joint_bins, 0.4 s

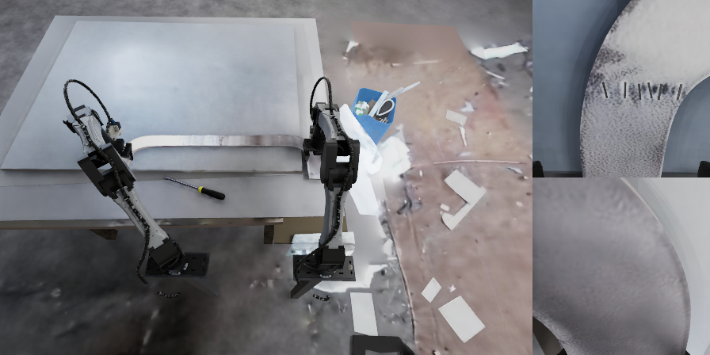R joints 1 134 113 -77 -1 -1, 418 -239 31, -15 1 -99, 5 -100 -1, 59. L joints 36 138 126 -75 2 34, 387 530 55, 5 -1 -100, 3 -100 1, 93. Camera -181 -32 989, 47 -1 -88, 2 -100 2

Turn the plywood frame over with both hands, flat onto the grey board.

128 128 128 128 128 128 53 127 130 119 139 128 127 255
